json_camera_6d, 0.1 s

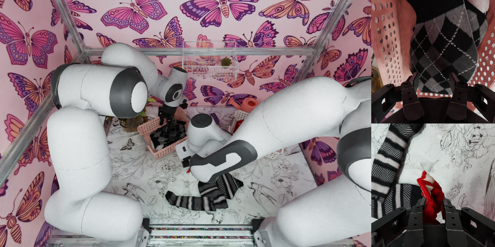R 50 198 846, 0 64 77, -33 -73 60, 22. L -114 13 1013, -27 77 58, 63 60 -50, 50. Camera 890, 0 -64 -77
{"right": {"position": [0.050, 0.198, 0.846], "rotation": [-0.944, 0.254, -0.209, -0.329, -0.728, 0.601], "gripper": 0.022}, "left": {"position": [-0.114, 0.013, 1.013], "rotation": [0.729, -0.225, 0.646, 0.627, 0.598, -0.499], "gripper": 0.050}}

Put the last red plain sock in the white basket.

{"right": {"position": [0.071, 0.183, 0.831], "rotation": [-0.944, 0.253, -0.212, -0.330, -0.723, 0.607], "gripper": 0.000}, "left": {"position": [-0.114, 0.013, 1.013], "rotation": [0.729, -0.224, 0.647, 0.628, 0.597, -0.500], "gripper": 0.050}}
